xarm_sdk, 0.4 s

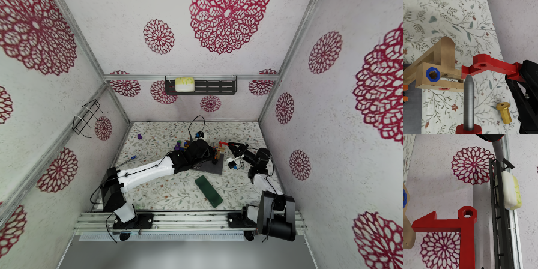R 332 -226 247, 67 75 -1, -1 1 100, 14. L 288 -129 255, 58 -63 -52, -23 -74 63, 13. Camera -118 -61 887, 64 -1 -77, -1 -100 0
right.set_servo_cartesian([331.7, -226.0, 246.6, 90.4, 0.8, 138.3])
right.set_gripper_position(135)
left.set_servo_cartesian([288.5, -129.0, 254.5, 129.8, -35.0, 17.1])
left.set_gripper_position(129)

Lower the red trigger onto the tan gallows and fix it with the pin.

right.set_servo_cartesian([332.1, -227.1, 240.2, 90.1, 0.3, 139.2])
right.set_gripper_position(0)
left.set_servo_cartesian([288.5, -129.0, 254.5, 129.8, -34.9, 17.1])
left.set_gripper_position(0)
